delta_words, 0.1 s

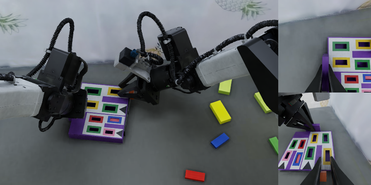R -40 766 555, -85 51 8, 10 2 100, 22. L -165 771 515, 5 86 51, 99 1 -11, 12. Camera 808, 0 81 58, 100 0 0

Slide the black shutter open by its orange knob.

R right 11 down 6 away 19 tipright 2 close 1 L right 1 up 1 away 2 tipaway 0 close 12
